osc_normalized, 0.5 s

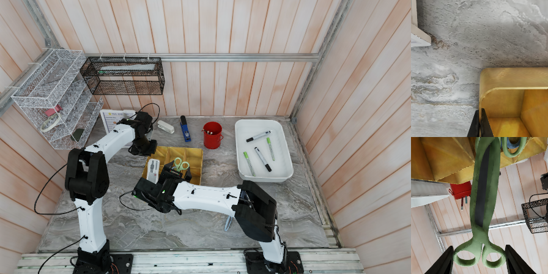R 291 32 198, 92 -20 -33, 30 90 31, 60. L 439 199 73, 19 -3 -98, -9 -100 1, 3. Camera -124 -59 878, 64 -1 -77, -1 -100 0

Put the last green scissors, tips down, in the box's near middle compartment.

[0.034, 0.058, -0.005, -0.029, -0.056, 0.006, 0.03, 0.000, 0.000, 0.000, 0.000, 0.000, 0.000, 1.00]
